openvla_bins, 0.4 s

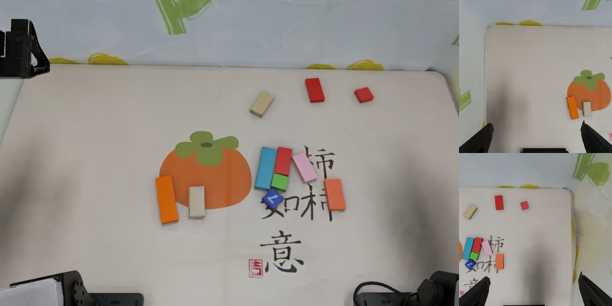R 365 -115 393, 0 -4 100, 100 1 0, 92. L -279 -109 398, 2 2 100, 100 1 -2, 92. Camera 619, 2 -45 -89

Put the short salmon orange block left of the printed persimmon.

118 142 138 129 128 128 255 128 128 128 128 128 128 255
